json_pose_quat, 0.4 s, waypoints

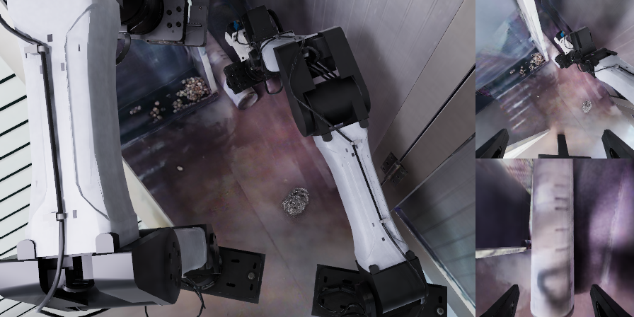R 472 178 83, 23 46 -86, 66 -72 -21, 74. L 276 204 502, 45 2 -89, 4 -100 0, 95. Camera -46 1 912, 34 17 -93, 18 -98 -11
{"right": {"position": [0.472, 0.178, 0.083], "rotation": [0.185, -0.907, -0.326, -0.193], "gripper": 0.074}, "left": {"position": [0.276, 0.204, 0.502], "rotation": [0.005, -0.972, -0.022, -0.234], "gripper": 0.095}}

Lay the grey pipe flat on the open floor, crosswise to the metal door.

{"right": {"position": [0.494, 0.208, 0.034], "rotation": [0.185, -0.907, -0.325, -0.194], "gripper": 0.073}}
